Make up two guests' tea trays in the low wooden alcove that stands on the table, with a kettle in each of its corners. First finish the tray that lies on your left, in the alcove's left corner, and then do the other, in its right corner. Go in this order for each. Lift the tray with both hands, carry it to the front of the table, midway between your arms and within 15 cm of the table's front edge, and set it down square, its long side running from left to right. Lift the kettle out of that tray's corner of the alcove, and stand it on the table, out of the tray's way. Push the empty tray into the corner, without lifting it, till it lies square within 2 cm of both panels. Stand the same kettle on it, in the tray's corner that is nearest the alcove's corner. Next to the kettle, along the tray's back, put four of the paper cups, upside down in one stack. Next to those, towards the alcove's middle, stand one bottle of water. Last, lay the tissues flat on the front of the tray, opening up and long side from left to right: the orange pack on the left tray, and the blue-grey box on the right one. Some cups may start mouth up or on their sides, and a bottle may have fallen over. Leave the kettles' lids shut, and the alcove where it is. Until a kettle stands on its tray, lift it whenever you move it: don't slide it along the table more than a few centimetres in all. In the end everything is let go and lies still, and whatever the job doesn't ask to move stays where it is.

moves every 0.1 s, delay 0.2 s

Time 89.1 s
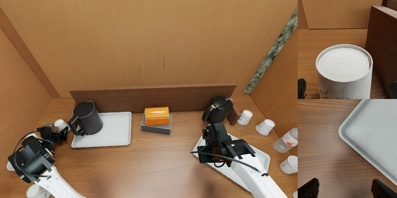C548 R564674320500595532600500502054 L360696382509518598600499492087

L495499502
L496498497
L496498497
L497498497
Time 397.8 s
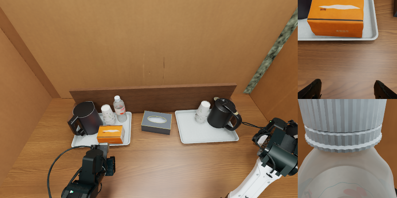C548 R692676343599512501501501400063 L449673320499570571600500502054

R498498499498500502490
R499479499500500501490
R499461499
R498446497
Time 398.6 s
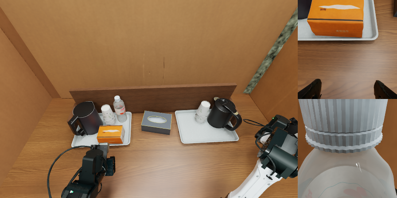C548 R691676343597523501503492400063 L449673320499570571600500502054

R495422502513500487490
R498424497513502487490
R498424496513503487490
R498424496513503487490
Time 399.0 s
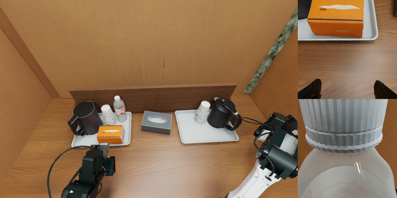C548 R688675347597526505508490401063 L449673320499570571600500502054

R498427496512503488490
R485429498509500490490
R472437501506496494490
R468452503503494497490
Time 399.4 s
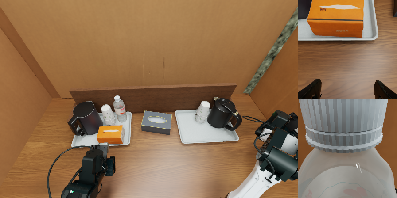C548 R687664346598519505507495400063 L449673320499570571600500502054

R461460507500492500490
R458464509499491501490
R454458511500491500490
R453448511503491498490
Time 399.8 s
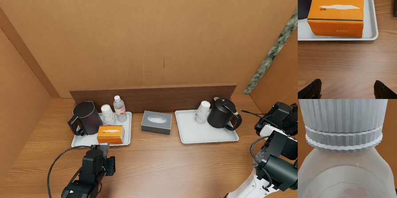C548 R678650349598517512513497401063 L449673320499570571600500502054

R457445510506492497490
R463446508507494497490
R467452507506495498490
R468453507507496498490
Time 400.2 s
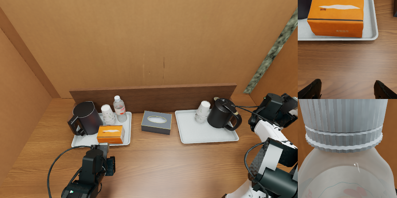C548 R661637356595517524526496403063 L449673320499570571600500502054

R467452507508496497490
R466451506509496497490
R465453505509496498490
R465457505508496499490
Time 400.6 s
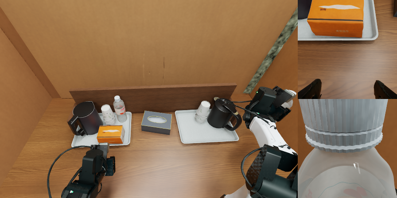C548 R649630360593517531532495406063 L449673320499570571600500502054

R464460505508496499490
R464462504508496499490
R463465503508497499490
R463467503508497500490
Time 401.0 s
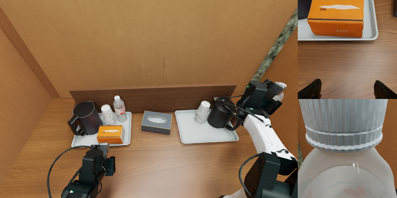C548 R638624364591517537538495408063 L449673320499570571600500502054

R463470503508498500490
R463472502508498500490
R464476504507498501490
R464480505506498501490
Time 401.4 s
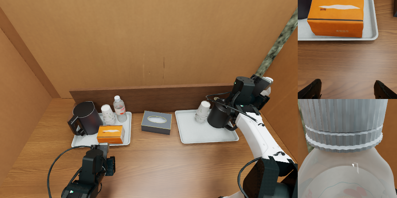C548 R625620368589516543545495411063 L449673320499570571600500502054

R466486509505499501490
R468494513503499501490
R478500512
R477503515501501501490
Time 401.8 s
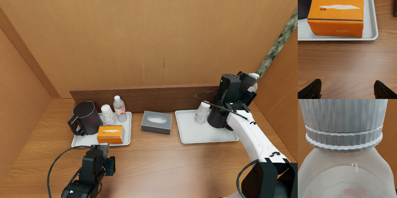C548 R610616372585515550551496414063 L449673320499570571600500502054

R473504517500500501490
R466500519501499501490
R464498520502498501490
R466499521503499501490
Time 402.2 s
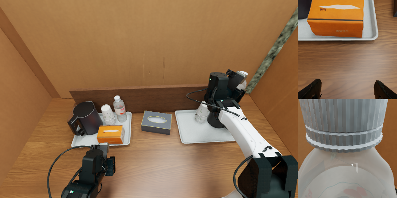C548 R601618377584516552553495415063 L449673320499570571600500502054

R467501521502500501490
R468503522502500501490
R468504523502500500490
R469506524502500500490
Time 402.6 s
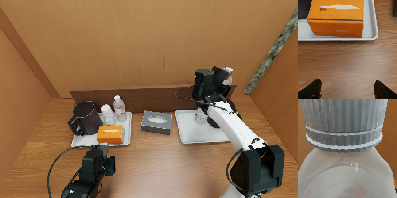C548 R588617384581516557558495419063 L449673320499570571600500502054

R470508524501500500490
R471512524501500501490
R472516523502501501490
R477525519502501500490
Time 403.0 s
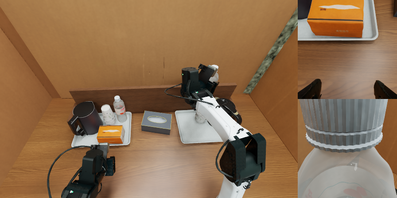C548 R577619393578515560562496421063 L449673320499570571600500502054

R481533515500501500490
R489531510
R494540507496501498490
R496547507496501498490
